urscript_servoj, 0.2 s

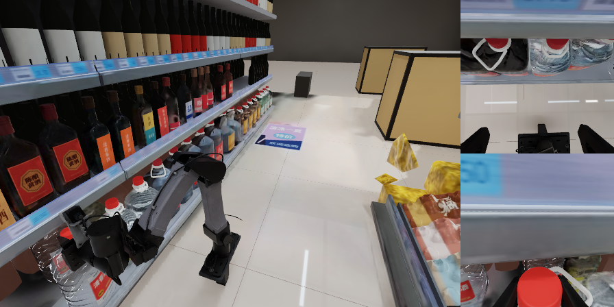R joints 66 96 53 44 75 -3, 302 -21 266, 99 -15 -1, -15 -99 5, 38. L joints 20 62 92 -91 11 18, 197 349 326, 50 -1 -87, -1 -100 0, 92. Camera -249 267 718, 32 -85 -43, -94 -35 0
servoj([1.1524, 1.6784, 0.9285, 0.7726, 1.3073, -0.0604]) # right
rq_move(149) # right
servoj([0.3437, 1.0855, 1.6122, -1.5869, 0.1958, 0.3146]) # left
rq_move(0) # left

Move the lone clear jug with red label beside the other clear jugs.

servoj([1.1538, 1.6982, 0.9397, 0.7879, 1.2993, -0.0577]) # right
rq_move(255) # right
